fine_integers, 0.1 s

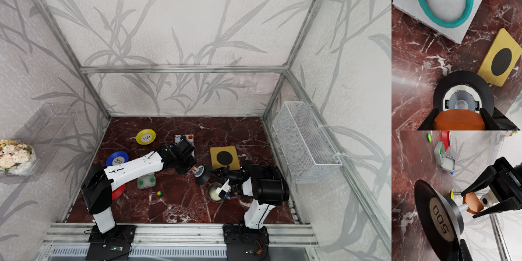R 261 -154 104, 25 97 -7, 4 6 100, 3. L 285 -53 128, 29 -36 -89, 50 -73 46, 44. Camera -107 -85 905, 63 1 -78, 1 -100 -1
26060,-15418,10394,2998,21725,20316,346,28531,-5291,12822,25606,7987,2387,4422

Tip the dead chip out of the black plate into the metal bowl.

26060,-15418,10394,2996,21718,20304,0,28510,-5512,12601,25598,8063,2383,0
